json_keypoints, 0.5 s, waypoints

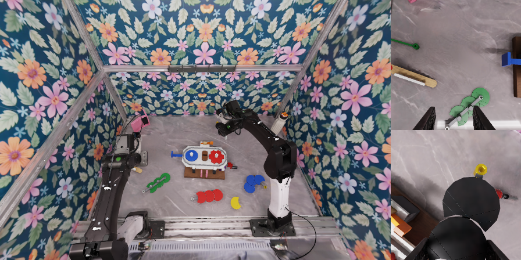R 475 -113 155, 38 23 -90, 55 -84 2, 59. L 269 314 212, 57 0 -82, 0 -100 0, 41. Camera -119 62 883, 64 -1 -77, -1 -100 0
{"right": {"points": [429.4, -140.6, 262.7, 453.4, -80.0, 154.5, 496.7, -146.4, 155.9]}, "left": {"points": [200.8, 314.5, 311.0, 268.8, 283.9, 212.1, 268.8, 345.1, 212.1]}}

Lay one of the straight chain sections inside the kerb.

{"right": {"points": [403.7, -93.6, 277.1, 368.6, -34.4, 172.3, 440.9, -35.9, 172.3]}, "left": {"points": [200.7, 314.4, 311.1, 268.7, 283.2, 212.3, 268.8, 345.4, 212.3]}}
